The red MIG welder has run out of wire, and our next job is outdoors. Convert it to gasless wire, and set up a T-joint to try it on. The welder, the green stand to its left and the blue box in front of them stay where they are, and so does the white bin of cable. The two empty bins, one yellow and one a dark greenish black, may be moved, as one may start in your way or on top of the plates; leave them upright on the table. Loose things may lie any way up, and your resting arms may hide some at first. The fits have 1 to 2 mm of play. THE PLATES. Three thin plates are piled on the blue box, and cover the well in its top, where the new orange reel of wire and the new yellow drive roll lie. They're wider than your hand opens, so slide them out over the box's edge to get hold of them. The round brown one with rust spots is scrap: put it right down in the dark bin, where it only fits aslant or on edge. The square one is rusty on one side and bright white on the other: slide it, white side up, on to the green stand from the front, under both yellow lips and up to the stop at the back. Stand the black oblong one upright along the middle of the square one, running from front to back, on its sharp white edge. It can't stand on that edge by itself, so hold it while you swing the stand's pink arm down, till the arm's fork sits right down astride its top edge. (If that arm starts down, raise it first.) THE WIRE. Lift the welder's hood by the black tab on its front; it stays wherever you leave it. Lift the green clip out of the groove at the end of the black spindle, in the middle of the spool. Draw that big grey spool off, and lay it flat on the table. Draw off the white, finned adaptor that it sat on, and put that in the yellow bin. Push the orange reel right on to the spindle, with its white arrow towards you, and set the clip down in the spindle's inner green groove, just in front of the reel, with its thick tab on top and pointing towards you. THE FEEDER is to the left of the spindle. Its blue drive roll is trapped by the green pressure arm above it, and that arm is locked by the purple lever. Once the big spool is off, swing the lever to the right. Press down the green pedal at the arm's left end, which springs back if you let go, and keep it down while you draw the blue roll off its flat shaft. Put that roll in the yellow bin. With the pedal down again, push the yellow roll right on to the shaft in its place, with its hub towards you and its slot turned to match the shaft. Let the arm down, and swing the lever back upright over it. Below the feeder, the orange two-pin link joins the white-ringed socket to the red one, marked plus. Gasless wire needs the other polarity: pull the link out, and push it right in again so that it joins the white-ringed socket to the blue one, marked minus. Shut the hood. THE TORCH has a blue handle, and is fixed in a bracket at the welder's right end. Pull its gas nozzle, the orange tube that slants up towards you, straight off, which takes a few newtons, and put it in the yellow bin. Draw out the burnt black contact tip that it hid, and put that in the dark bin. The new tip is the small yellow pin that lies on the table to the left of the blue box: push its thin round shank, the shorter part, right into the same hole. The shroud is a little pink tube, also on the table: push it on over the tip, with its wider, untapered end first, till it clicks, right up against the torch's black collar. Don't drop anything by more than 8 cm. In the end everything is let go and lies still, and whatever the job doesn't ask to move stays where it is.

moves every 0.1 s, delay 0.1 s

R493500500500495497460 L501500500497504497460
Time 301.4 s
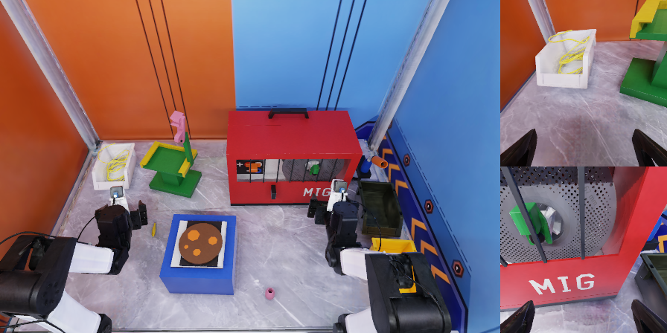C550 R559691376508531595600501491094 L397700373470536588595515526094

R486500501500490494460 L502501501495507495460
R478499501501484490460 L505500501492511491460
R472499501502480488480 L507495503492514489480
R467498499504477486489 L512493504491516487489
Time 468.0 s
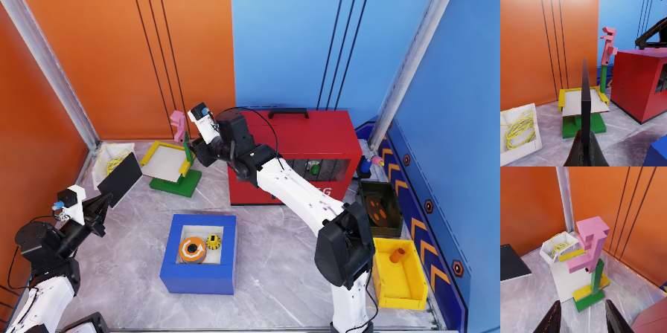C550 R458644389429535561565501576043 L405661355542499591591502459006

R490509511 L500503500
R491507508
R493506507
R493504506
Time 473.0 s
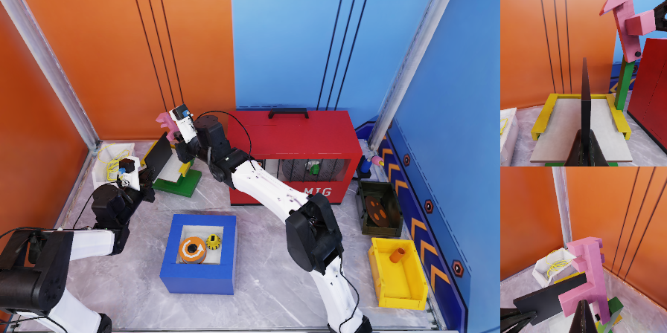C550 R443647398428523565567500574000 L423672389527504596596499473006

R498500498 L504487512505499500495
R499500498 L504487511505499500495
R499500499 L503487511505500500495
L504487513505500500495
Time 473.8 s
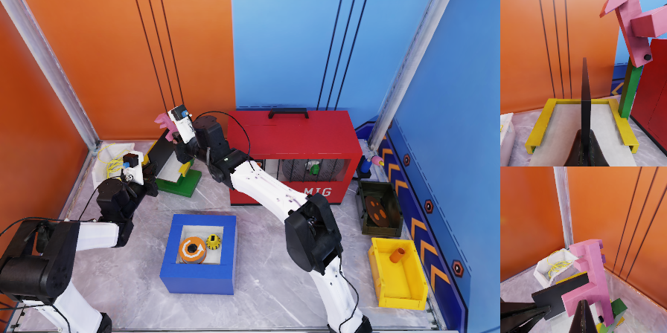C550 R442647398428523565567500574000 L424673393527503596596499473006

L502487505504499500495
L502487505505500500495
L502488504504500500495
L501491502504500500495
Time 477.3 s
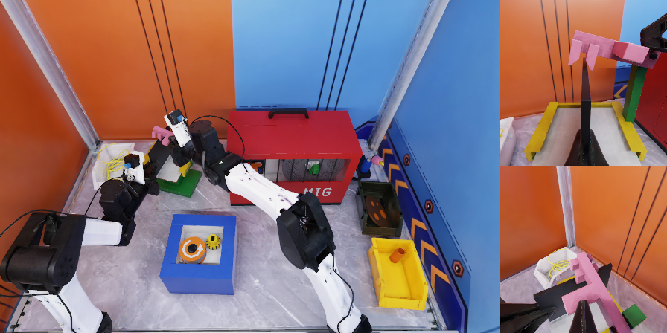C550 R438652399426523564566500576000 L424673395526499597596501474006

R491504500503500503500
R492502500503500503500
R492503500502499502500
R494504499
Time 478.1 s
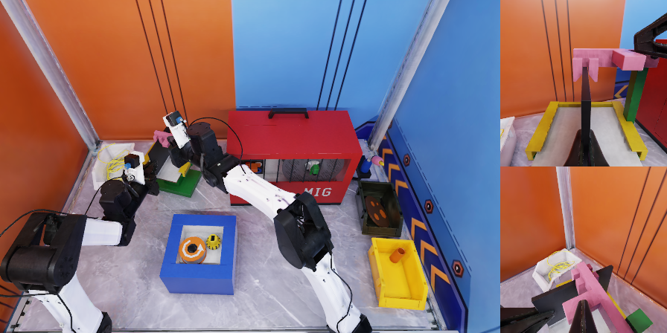C550 R437653400427521565566500575000 L423674395526499597597501474006

R497503498
R498503499
R499503499
R500503499
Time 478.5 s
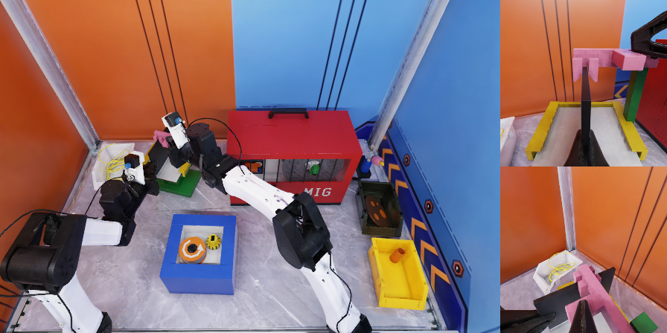C550 R436653399426519564566499575000 L423674395526499597597501474006

R500503499
R500503499
R500503500
R500503500
R500503500
R500503499
R500503500
R500503499499500500532 L500500500500500500531
R500503500499500500532 L500500500500500500531
R500503499499500500522 L500500500500500500522
hold
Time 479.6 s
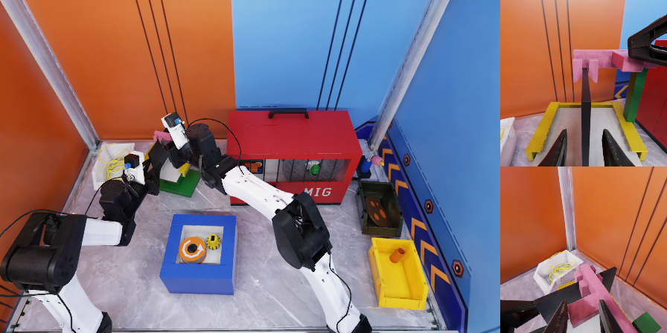C550 R435653399426519564566499576031 L423673395526499597597501474035

hold
hold
hold
R509492496 L497501492
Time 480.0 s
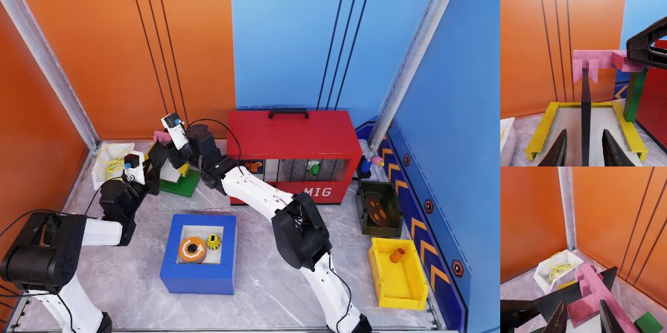C550 R435654399426519564565500576032 L423673395526499597597501474035

R516484492 L495500484
R522477482499502499500 L493500477
R524463474500503500500 L492492474
R528449467503506502500 L493494479502500500500
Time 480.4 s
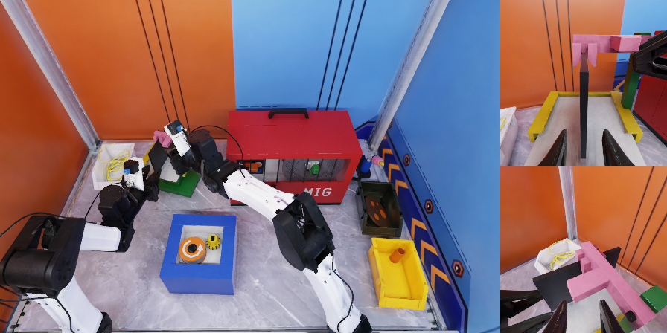C550 R438661396427528562565501576032 L422677391525503597597501475035

R531443465506509504500 L495501484500501500500
R534454466506513504500 L498512492497501501500
R537469472505516503500 L499518496496501501500
R541480481506518503500 L500522499495501501500
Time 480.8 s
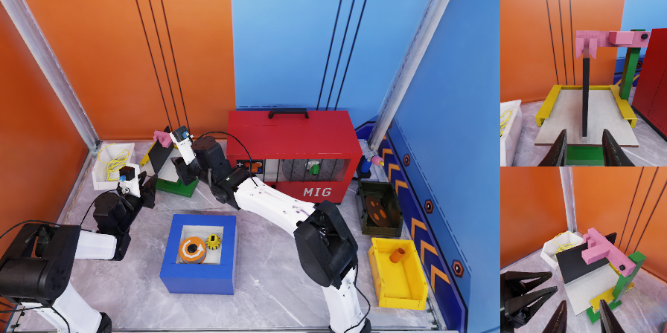C550 R446657383431532565569501572032 L421678386525504597597500475035

R544482487507520504500 L500528500493501502500
R533473496509516506500 L500523499494501502500
R532469498510516508500 L500518499496502502500
R534469497512516510500 L500518499496502501500
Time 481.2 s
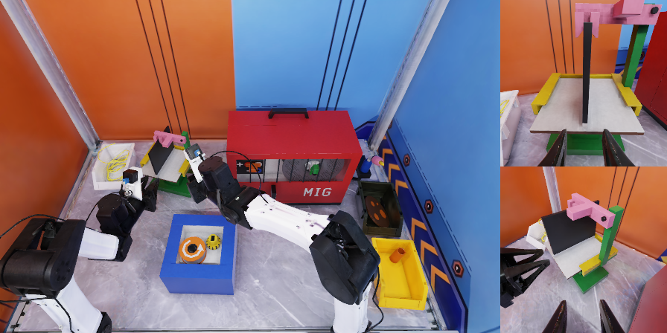C550 R457664377443538573578498562032 L421684387525509596597500475035

R532471497511515509500 L500517499496501501500
R533473497511515509500 L499511499497501501500
R534472499512516510500 L499505498
R534474498511515510500 L499503498
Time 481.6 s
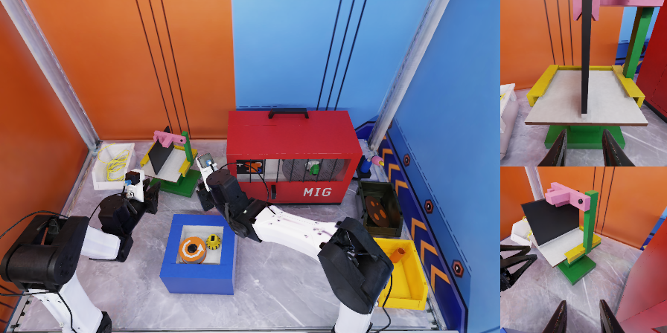C550 R464668374451536579584497554032 L421688387525512596597500474035

R536476499511516510500 L499503498
R537476501512517510500 L499503498
R538479501512517510500 L499503499
R540482500512517510500 L500502499
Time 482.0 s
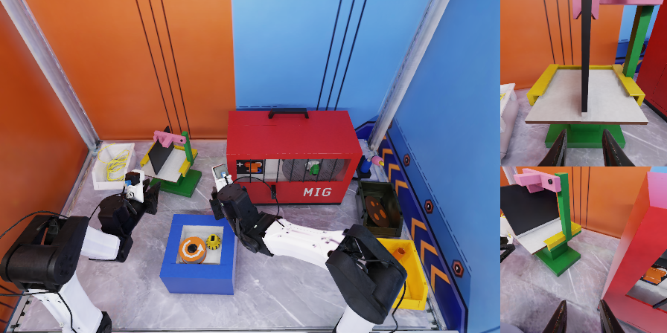C550 R476674371462534586591495542032 L421688387526512596597500474035

R541482500512517510500
R542483500512517510500
R542483501513517510500
R542484502513517510500
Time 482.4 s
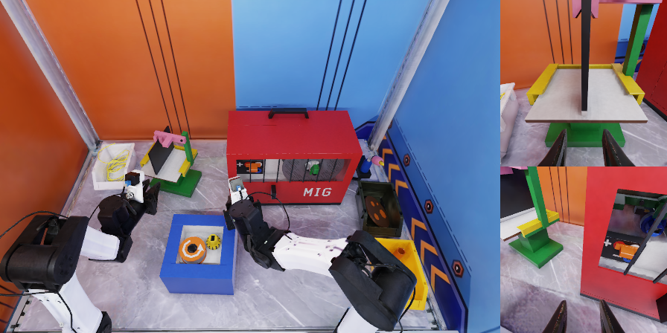C550 R488681368472532591595495531032 L421688386526512596596501474035

R545487503512518510500
R533479505512514510500
R532479506512514510500
R532482506511513510500
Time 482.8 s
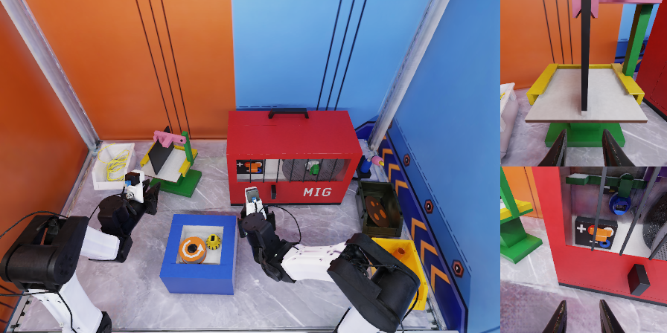C550 R499687366483529594598495520032 L421688386526512596596501474035

R537489505510514509500
R530487506509512507500
R524486508509510507500
R519487509508508506500
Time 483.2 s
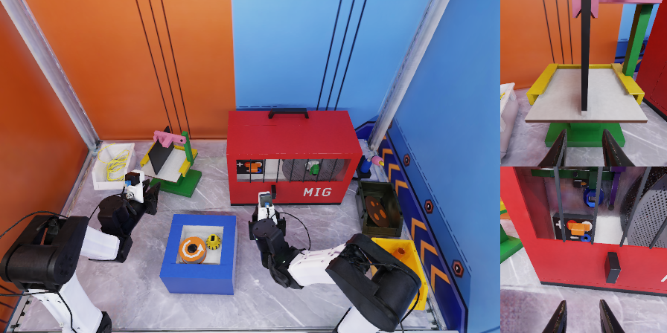C550 R507690366490526596599497511032 L421688386526512596596501474035

R520493509507507505500
R518495508506507504500
R514492508506506504500
R509487508507504504500
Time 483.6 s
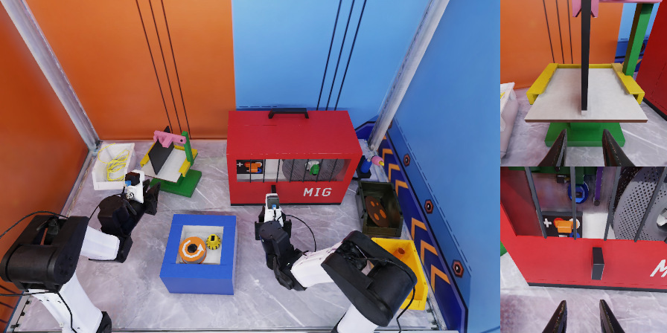C550 R513693367494525597600498507032 L421688386526512596596500474035

R507486508506504504500
R507489508506503503500
R507491509505503503500
R508493509504503502500
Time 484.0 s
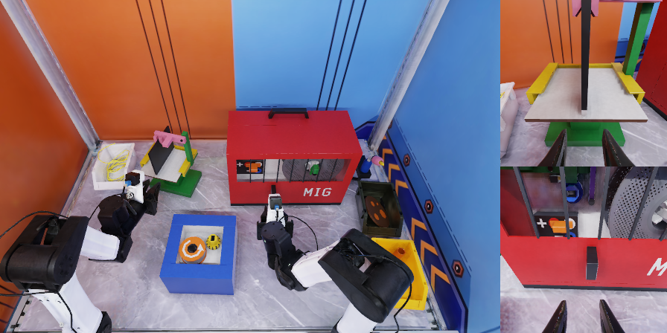C550 R514694367496524597600499505032 L421688386526513596596500474035

R506491509504502502500
R503489507505502502500
R502488506505501503500
R501487506505501502500
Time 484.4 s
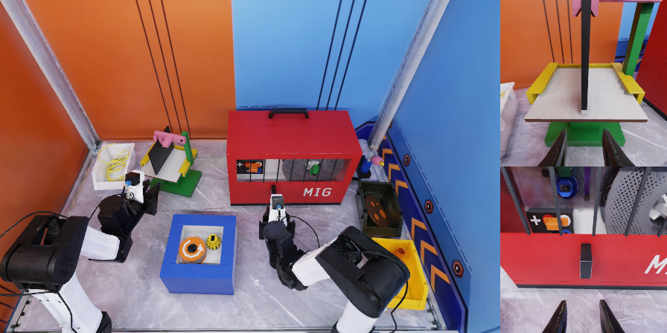C550 R516695368497525597600498504032 L421688386526513596596500474035

R501486506505501502500
R501485506505502502500
R502485506505502502500
R502487506505502502500
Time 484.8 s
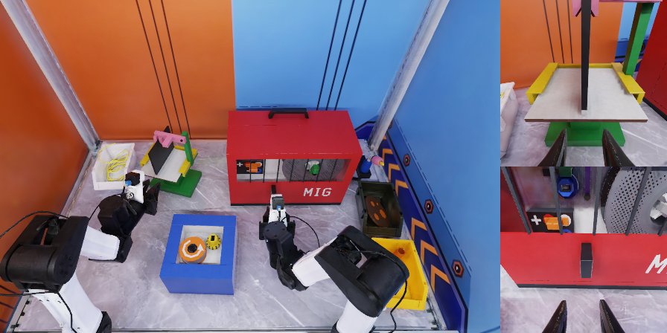C550 R516695368496524597600499504032 L421688386526513596596500474035

R501488505504502502500
R500490504503501501500
R499493503
R500494502
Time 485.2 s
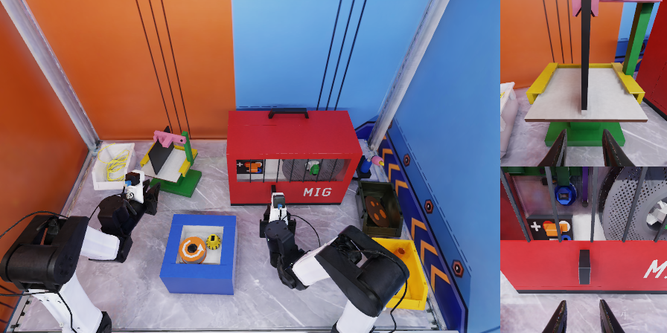C550 R516693369496522598600500504032 L421688386526513596596500474035

R500496501
R501498500
R501498500
hold
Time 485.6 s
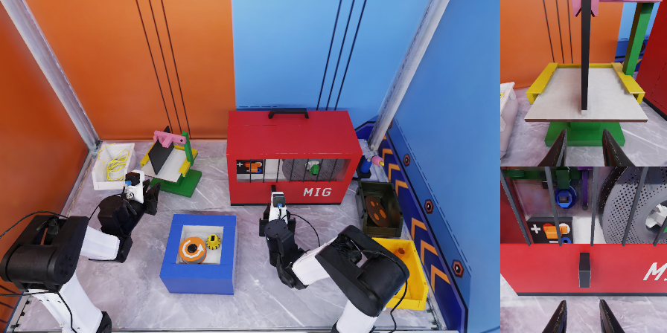C550 R516693370497521598600500503032 L421688386526513596596500474035

hold
hold
hold
hold
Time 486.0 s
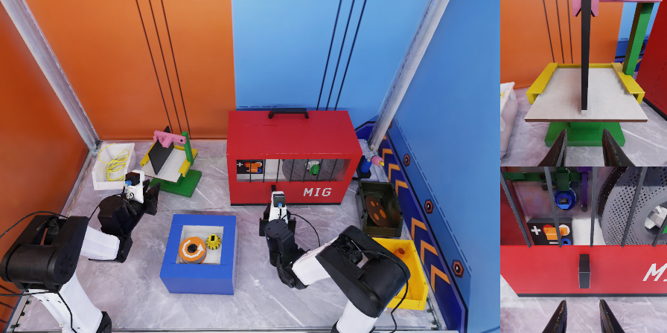C550 R516692370497520598600500503032 L421688386526513596596500474035

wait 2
R500502510 L502500502
R500504520 L503500505
R498505518 L503500505
R495511518 L503500506
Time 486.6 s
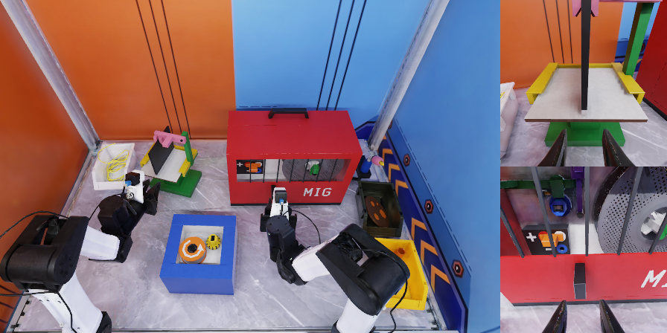C550 R517690373500519598600501500032 L421688386526513596596500474035

R494513515498497499500 L503499508
R494511517499497499500 L503499509
R494510513 L503497509
R493509510499497499500 L504496509
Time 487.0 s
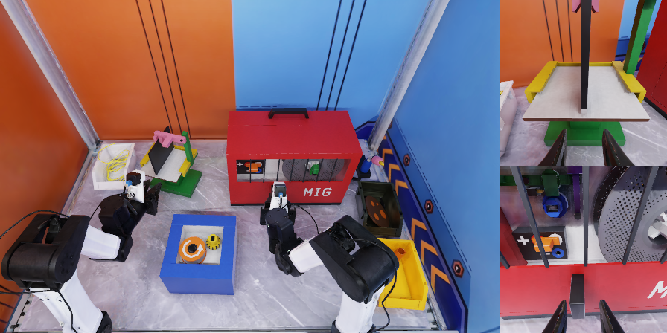C550 R518692379500519598600501499032 L421689387526513596596500474035

R494509509499497499500 L504496509
R494509509499497499500 L504496509
R495510509498497499500 L503497509
R495510507498497499500 L503497508
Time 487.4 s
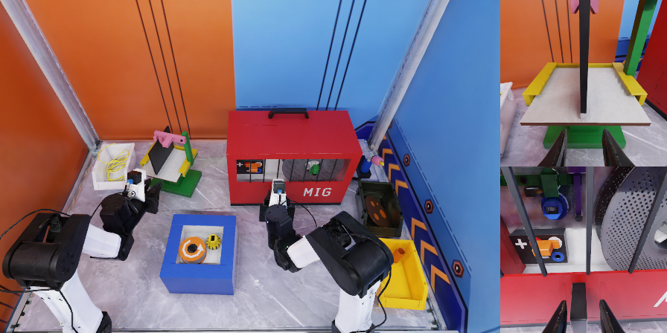C550 R517692382500518598600501500032 L422689388526513596596500474035

R495509504498497499500 L503497510
R495510502498497499500 L504497512
R495511500498497499500 L504497511
R495511500498497499500 L503497508
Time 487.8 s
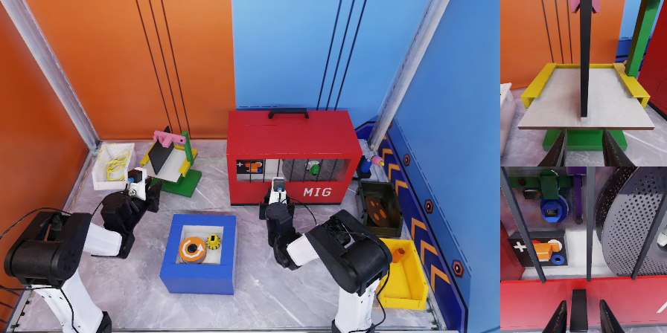C550 R517692383500518598600501500032 L422689389526513596596500474035

R496511500498497499500 L502497506
R496509500 L502497506
R498504500 L503497506
L502497506
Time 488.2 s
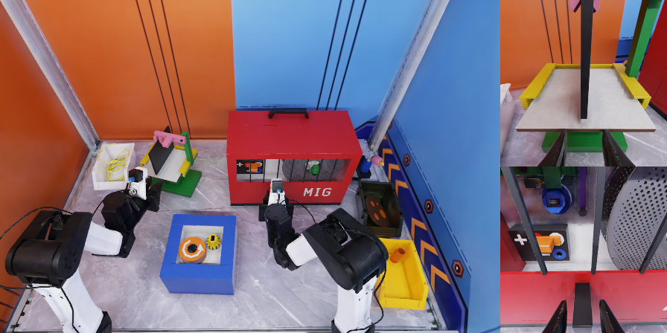C550 R516695383498520598600500502032 L422689390526513596596500474035

L502497505
L501498503
L501498503
L501498503
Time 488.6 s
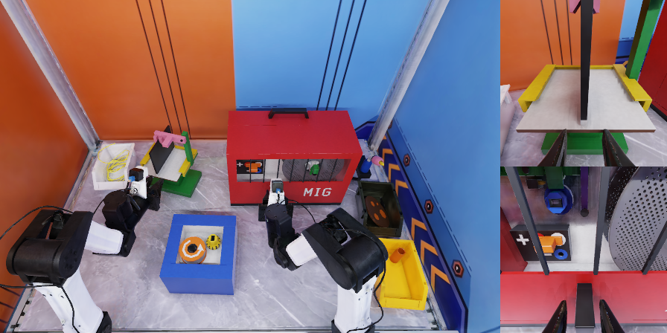C550 R516694383497520598600500503032 L422689390526513596596501474035

L501498503
L501498503
L501498502
L501498502
L501498502
L501498502
L501498502
R500501500500501500478 L501498503
R500501500500501500478 L501498502
R500501500500501500487 L501498502
L501498503
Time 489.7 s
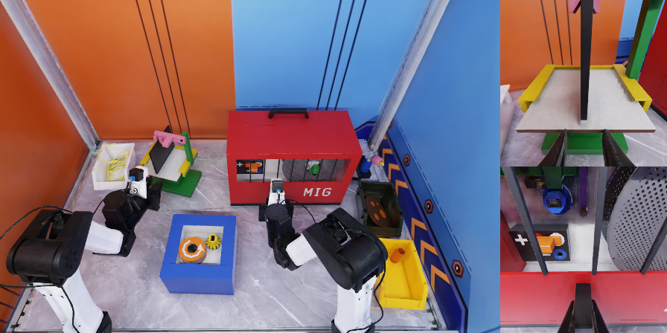C550 R516694383498520598600500502014 L422689390526513596596501474035

L501498502
L501498502
R499493491498500500507 L498498494
R498485483 L494498485
R500477476496500500500 L492494476
R501470470495500500500 L491490467502500499500
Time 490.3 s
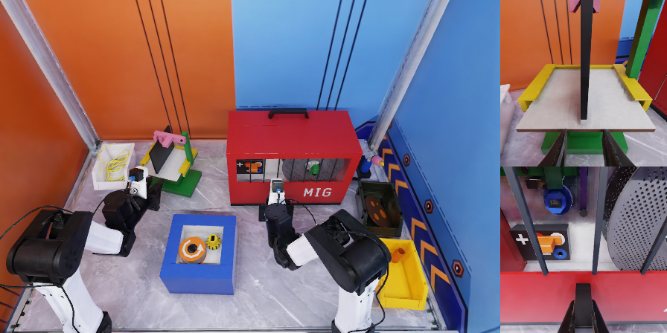C550 R516693382498521598600500502014 L422690389526514596596500474035

R501467471495500500500 L494472465505500499500
R501467473496500500500 L497461467507501499500
R501467477496500501500 L500457467507501498500
R501467479496500500500 L500462466505501498500
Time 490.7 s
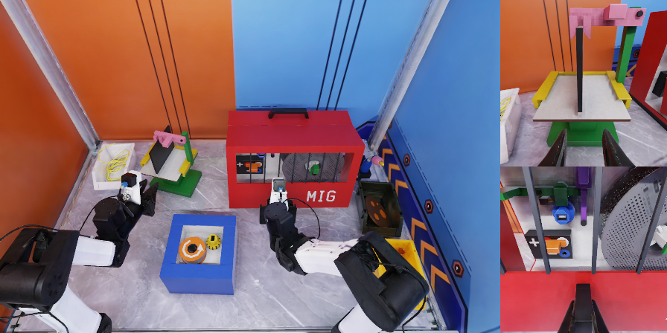C550 R516685375498526597600500503014 L422683382526510596597501474035

R501466481496500500500 L500475464502501498500
R501464482496500500500 L500483464500501498500
R501461484496500500500 L501494468
R501458485496500500500 L501500473497501499500
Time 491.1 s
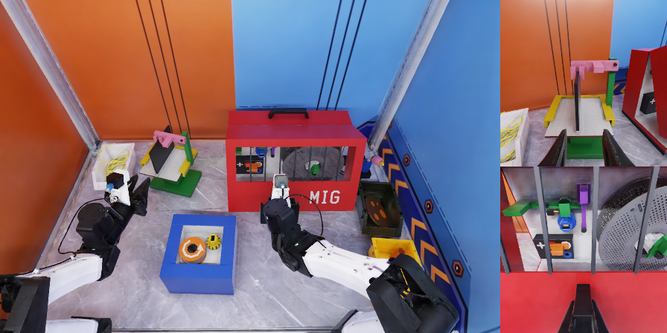C550 R516676369497531595600500503014 L421665372526497596597503474035

R501452486 L501509482496500499500
R501445487 L500516488495500499500
R501438489 L499518492494500499500
R501434492504500501500 L498516493496500500500
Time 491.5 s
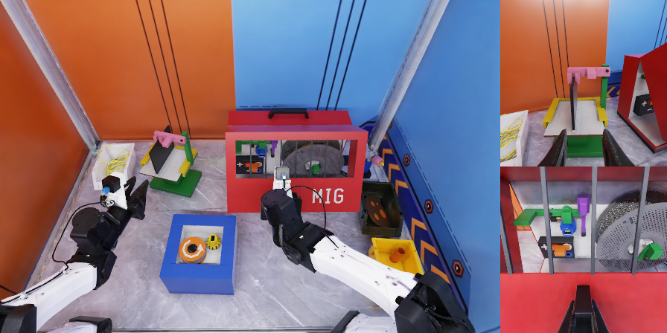C550 R516668366498536593600500502014 L422662368527496596596502473035

R501440495505500501500 L498513493497500500500
R502436499507500502500 L498511493
R503431503508500503500 L498507494
R503433504509500503500 L499501496
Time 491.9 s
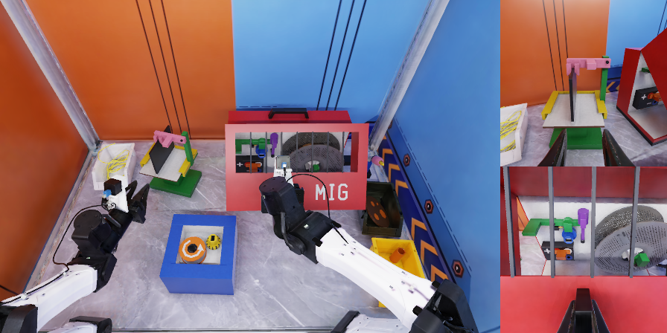C550 R516659365499540592600498502014 L422665367527500596596501473035

R502430508510500504500 L500499498
R501432511509499503500
R501442510508500502500
R501442514508499502500
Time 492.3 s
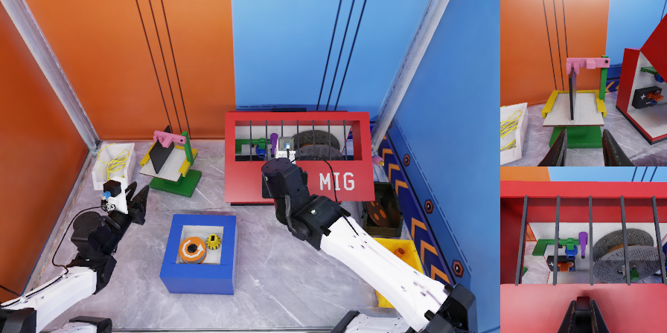C550 R516642367498538593600499502014 L422666367527500596596501473035

R501448515507499501500
R500451515507499501500
R501455515507499501500
R501463514506499501500
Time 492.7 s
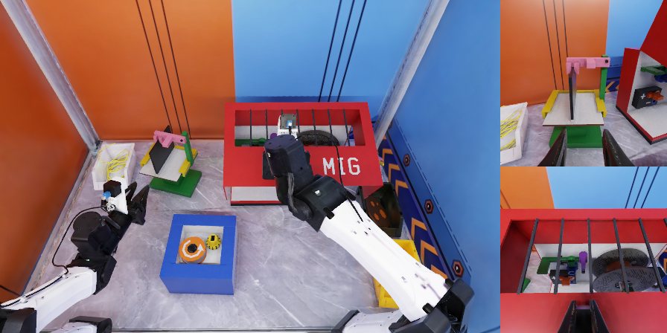C550 R516631372498536593600500502014 L422666366527500596596501473035

R501465513506499501500
R501469512506499501500
R501473510505499501500
R501475509505499501500
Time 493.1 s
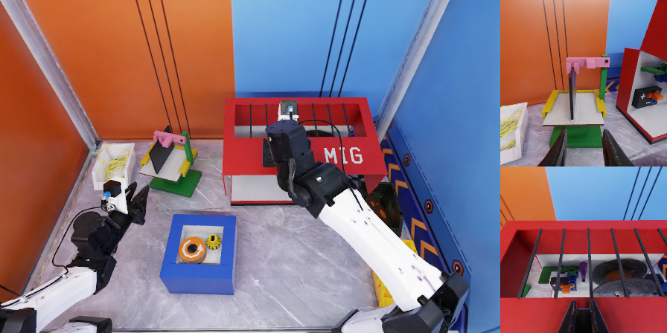C550 R516625375498535594600500502014 L422666366527500596596501473035

R501476508505499501500
R501477508505499501500
R501477508505499501500
R501478508505500501500
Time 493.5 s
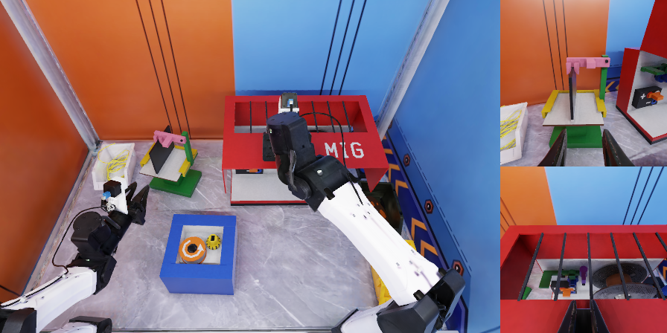C550 R516623377498535594600500502014 L422666366527500596596501473035

R501480506505500501500
R501482504505499501500
R501484503505499501500
R501485502505499501500
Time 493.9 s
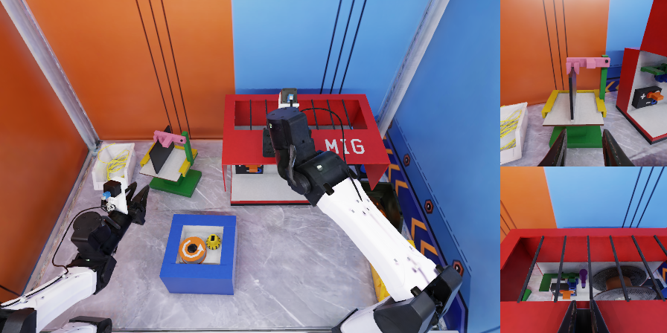C550 R516621378498534594600500502014 L422666366527500596596501473035

R501485502505499501500
R501485502505499501500
R501485502505499501500
R501486502504500501500
R501487501504500501500
R501488500504500501500
